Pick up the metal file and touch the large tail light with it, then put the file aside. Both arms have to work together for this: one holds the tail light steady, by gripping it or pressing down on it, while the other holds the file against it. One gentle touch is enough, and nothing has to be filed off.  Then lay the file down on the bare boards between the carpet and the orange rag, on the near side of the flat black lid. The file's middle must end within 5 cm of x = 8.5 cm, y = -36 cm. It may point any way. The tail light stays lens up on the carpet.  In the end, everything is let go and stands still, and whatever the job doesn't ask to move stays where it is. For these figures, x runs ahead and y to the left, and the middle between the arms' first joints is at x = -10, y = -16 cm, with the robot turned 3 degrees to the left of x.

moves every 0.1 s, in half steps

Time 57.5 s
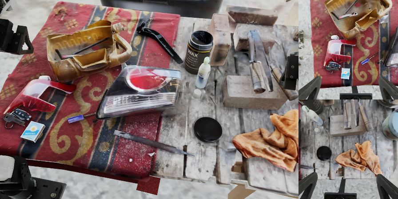C554 R583599330511588546598498480094 L410597364508589546598500482094

R488508499500494498500 L514506501500502500495
R478516497500486496500 L530510505498506500495
R454534492498472494494 L560522507496512502486
R435540487502460490494 L585532512494516502489
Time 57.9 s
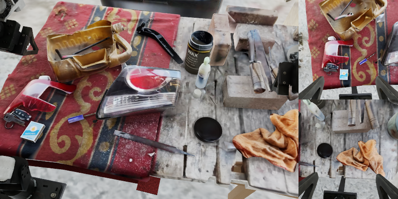C554 R579604330507590543599498487090 L416598364511589545597501475081

R411550484503444486491 L613546517492518502478
R397558483505434482494 L629554524490518502484
R389566485505428480491 L643558527492520504475
R389570489505426480494 L648560529492520504483
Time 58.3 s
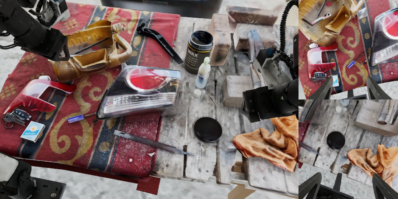C554 R560616325496591542597493523079 L439606366516592537591501459051

R391572491507426480491 L648560529492520504474
R390572493507426480493 L650556531494520504483
R390574493507424480490 L654546533496520502475
R390572493507426482493 L656538535500522500483
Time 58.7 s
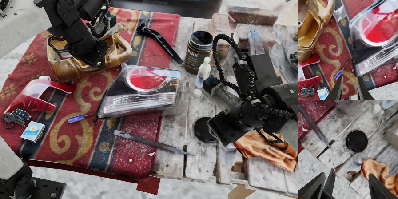C554 R541630322488592536578486562067 L464618369517595527583501445018

R390578495505428482491 L640550529496520502484
R386586499501428482494 L619566522490518506492
R396602507491436480494 L581574514486510511491
R406610512485446479500 L554574507486506511500
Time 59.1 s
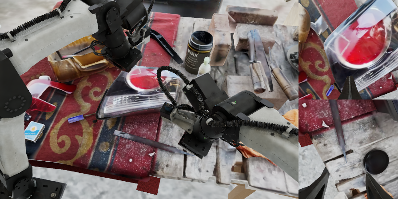C554 R523646320485596525548485587059 L482630373515597520577501436000

R429602517483462479500 L530554501488502509500
R445592519481472479500 L520536499492502506500
R465560520485484485500 L516522499494500504500
R473534523492488490500 L514522497494500504500
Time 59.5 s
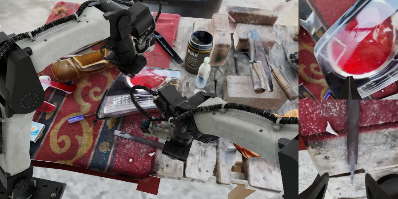C554 R516662321494599510534493594058 L483636373511598516576502436000

R479514521496492494500 L512524495494500504500
R483510515496492494500 L510528494492500506500
R488506509496494496500 L510530494492500506500
R492500504498496496500 L510532494492500506500
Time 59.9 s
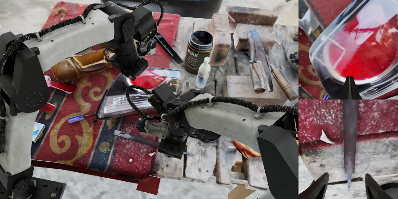C554 R514665323495600508532494594058 L484640374509599514576502435000

R494494502 L510530494492500506500
R494494502 L510530494492500506500
R496494502 L510522494492500504500
R496494502 L508522492492500504500
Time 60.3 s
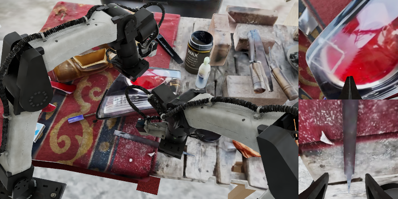C554 R513665323495600508532494594058 L485642374508599513576502435000

R496494502 L506522490492500506500
R496494502 L504522490492500506500
R496494502 L504522490492500506500
R498496498 L503522488492500506500
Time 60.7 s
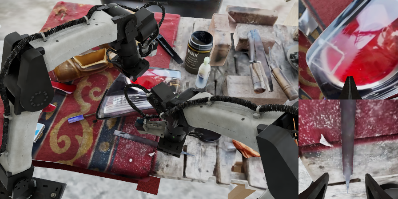C554 R513665324495599509532493594058 L485642374509599513576502435000

R502500494 L503522488492500506500
R506502492 L503522488492500506500
R506502492 L503522488492500506500
R506500492 L503522488492500506500
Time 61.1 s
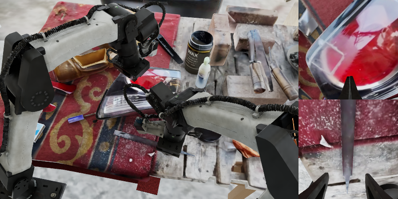C554 R512664325495599509532493595058 L485642374508599513576502435000

R506500492 L501522488492500506500
R506500492 L501522488492500504500
R506500492 L501522488492500504500
R506500492 L500522490494500504500
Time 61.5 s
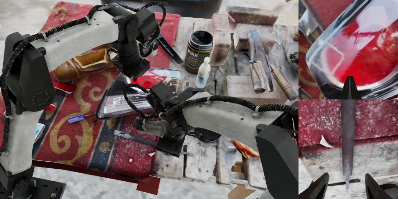C554 R512664325495599509532493595058 L485642374508599513576502435000

R506500492 L499522488492500504500
R506502494 L499522488492500504500
R504502496 L499522488492500504500
L499522488492500504500
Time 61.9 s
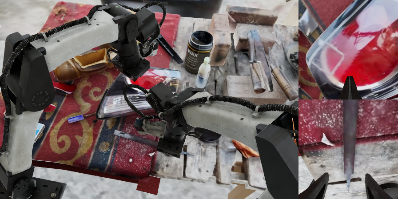C554 R513664324496600508531494595058 L485642374508599513576502436000

L499522488492500504500
L499522488492500504500
L499522488492502504500
R500506502 L499522488492502504500
R500512504496500498500 L499522488492500504500
R500514504 L499522488492500504500
R500516506496500498500 L499522488492502504500
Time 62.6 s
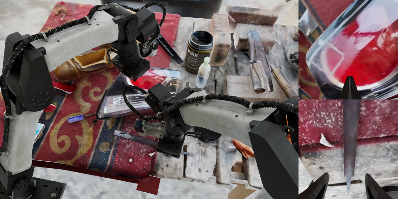C554 R513666324498600506530495595058 L485642374508599513576502436000

R500514504496500498500 L499522488492502504500
R500512506 L499522488492502504500
R500514504496502498500 L499522488492502504500
R500516504 L499522488492502504500
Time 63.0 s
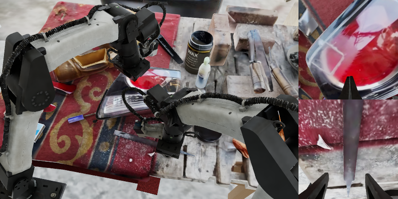C554 R513668324499600503530497595058 L485642374508599513576502436000

R500516504496502498500 L499522488492500504500
R500516504496502498500 L499522488492502504500
R500516504496502498500 L499522488492502504500
R500514504 L499522488492502504500
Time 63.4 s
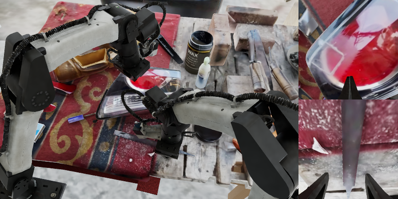C554 R513671324501600501530499595058 L485642374508599513576502436000

R502516502496502498500 L499522488492502504500
R500516504 L499522488492502504500
R500500500500500500500 L499522488492500504500
R500500500 L499522488492500504500
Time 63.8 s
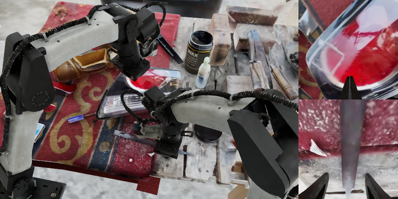C554 R512672324502600500530499595058 L485642374508599513576503436000

L499522488492502504500
L499522488492502504500
R500502500500500500479 L499522488492502504500
R500502500500500500479 L499522488492502504500
R500502500500500500460 L499522488492502504500
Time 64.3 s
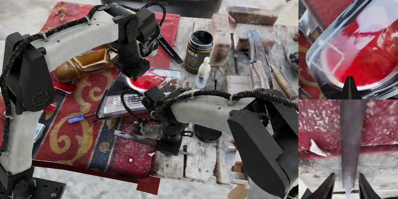C554 R512672324502600500530499595030 L485642374508599513576503436000

R500502500500500500462 L499522488492502504500
R500502500500500500477 L499522488492502504500
R500502500500500500482 L499522488492502504500
R500502500500500502482 L499522488492502504500
R500502500500500502482 L499522488492502504500
R504488498 L499522488492500504500
R508474498 L499524488492502504500
R516444495 L499524488492502504500
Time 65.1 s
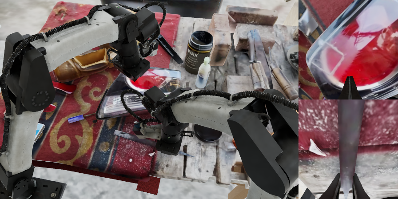C554 R513671324503600500530499596019 L485642374508599513576503436000

R520416493500496500490 L499524488492502504500
R527374489 L499524488492500504500
R532344492506496504490 L499526488492502504500
R550336506506494506490 L499526488492502504500
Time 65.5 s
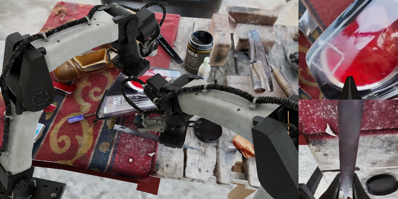C554 R515656324502600501527498596019 L485642374508599513576503436000

R569340517502492502490 L499526488492502504500
R586384550498492500490 L499526488492502504500
R596422574496490498490 L499526488492502504500
R590466586494488498490 L499526488492502504500
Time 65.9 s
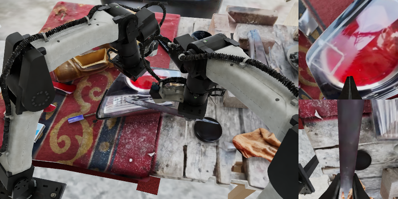C554 R527637337500600505527495596019 L485642374508599513576503436000

R580496588492484496490 L499526488492502504500
R557516569492484498490 L499526488492502504500
R541524552496486502490 L499526488492502504500
R523522527498488502490 L499526488492502504500
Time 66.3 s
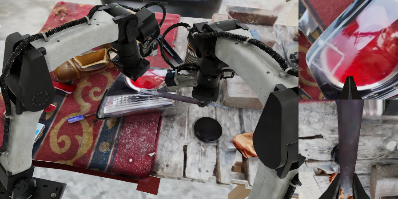C554 R537641348503600499522500598019 L485642374508599513576503436000

R511520518502492504490 L499526488492502504500
R503518514504496504490 L499526488492502504500
R501522514506498506490 L499526488492502504500
R502528508 L499526488492502504500
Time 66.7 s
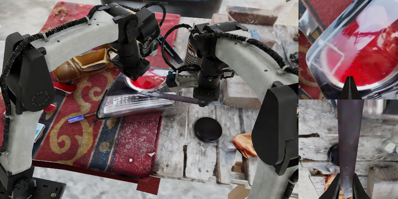C554 R537643350502600500519499598019 L485642374508599513576503436000

R502532504 L499526488492502504500
R502522504 L499526488492502504500
R500514506 L499526488492502504500
R502510504 L499526488492502504500
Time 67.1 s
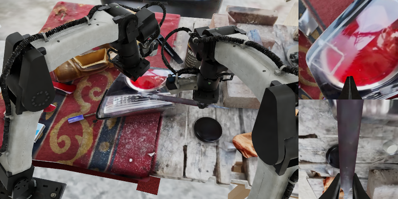C554 R537646350502600501518499598019 L485642374508599513576503436000

R502510502 L499526488492502504500
R502510500 L499526488492502504500
R502508500 L499526488492502504500
R502508500 L499526488492502504500
R502508500 L499526488492502504500
R502508500 L499526488492502504500
R502508500 L499526488492502504500
R502508500 L499526488492502504500
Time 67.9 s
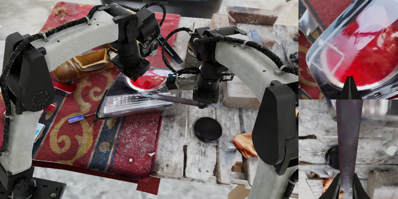C554 R537646350501600501518499598019 L485642374508599513576503436000

R502506500 L499526488492502504500
L499526488492502504500
L499526488492500504500
R504486494 L499526488492502504500
R506472490 L499526488492502504500
R516458461 L499526488492500504500
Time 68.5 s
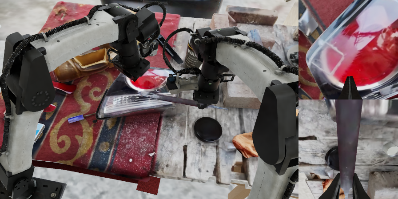C554 R537647350500600501519499598019 L485642374508599513576503436000

R527446435 L499526488492500504500
R547448392500504500490 L497514488492502504500
R562452365 L497502488492502504500
R569472349502504502490 L493476486494500504514
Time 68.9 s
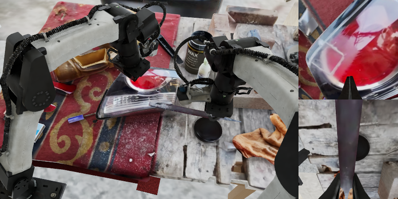C554 R545643334500600501522499598019 L485642374507599513576503436001

R567488347 L491450486494500502506
R554534369502498504490 L463424478500494500522
R541572398 L433402471504486496517
R519594445504496504490 L398404463508478494540
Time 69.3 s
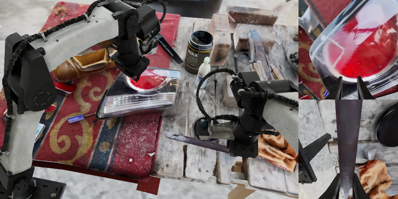C554 R555651310500600496525504597019 L483638372506599512577503437030

R503596486508494504490 L374396460515470487536
R493572520516494505490 L377404472517468485540
R491554530518496505490 L397418485521470485527
R491536530514496505490 L432438497519478487526
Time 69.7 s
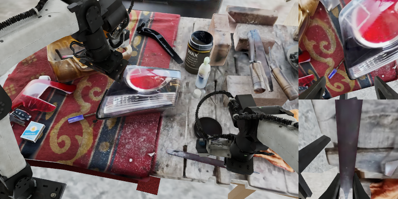C554 R556665307500600498524502597019 L465627366508598516585501448083

R493524526510498504490 L448456496518482489514
R493518520508498504490 L464464502514488491506
R493516514506498504490 L474466505514490493500
R492518508504498504490 L482464507514492493500
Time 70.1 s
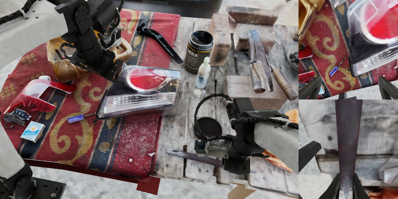C554 R556669309500600501524499597019 L462626366509598518587501451093

R492518506 L484466505514494493500
R492510508502498504514 L484466505512494495500
R492502508502498504512 L482466503512494495500
R492498508502498504510 L482466503512494495500
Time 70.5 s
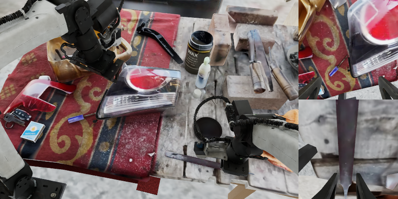C554 R556671310500600501524499597030 L462626366509598518588501452093

R494496504 L482466503512496495500
R494496502 L482466503512496495500
R494496502 L482466503512496495500
R494484502 L482466503512496495500
R494472502 L482466503512496495500
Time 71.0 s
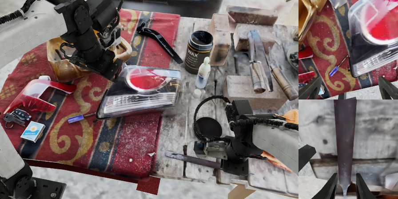C554 R556671310500600502524498597030 L461625366509598519588501452093

R494444502500498504527 L484468503512496495500
R494418502500498504527 L490478502508496498500
R494396502502498504540 L496492502
R494394494498498504526
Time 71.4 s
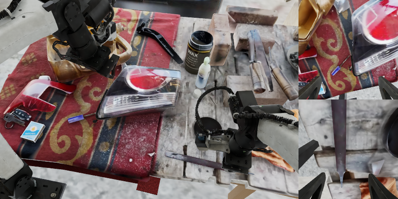C554 R556663312500600505524495597068 L460621366511597524588502453093

R495412482492498502525
R495428476490498502513
R495452474490498502507
R495466478494498502500
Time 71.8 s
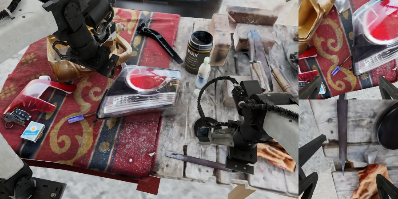C554 R556654312500600504524497597093 L460621366510597524589502454093

R495474484
R494474490
R494474492
R494476494
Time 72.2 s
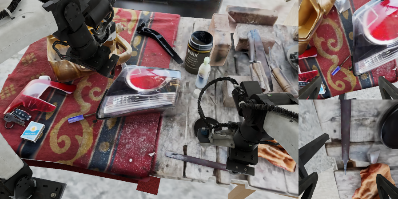C554 R556654311500600502524498597093 L460621366510597524589502454093

R494476494
R494476496
R494476494
R494476496
R494476496
R494476496
R494476496
R494476496
R494478496
R496486496
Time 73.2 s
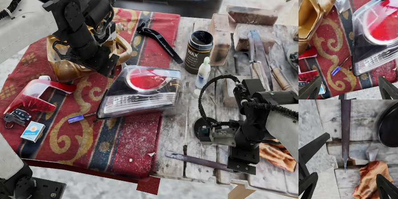C554 R556651311499600503524497597093 L460621366511597524589502454093

R496494496
R498498496
hold
hold
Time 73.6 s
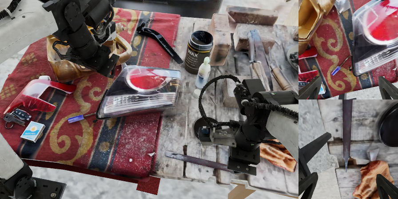C554 R556651310499600502524498597093 L460621366510597524589502454093

R496498500
R496498500
hold
hold
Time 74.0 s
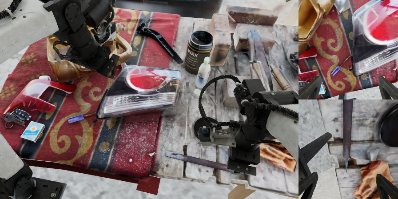C554 R555651310499600502524498597093 L460621366510597524589502454093

hold
hold
hold
hold
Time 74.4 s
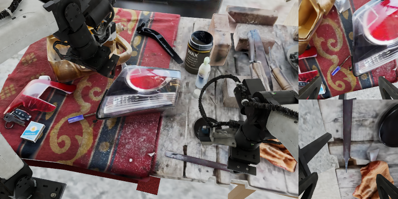C554 R555651310499600502524498597093 L460621366510597524589502454093

hold
hold
hold
hold
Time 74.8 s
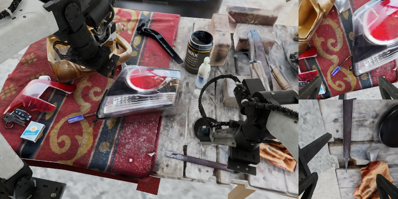C554 R555651310499600502523498597093 L460621366510597524589502454093

done
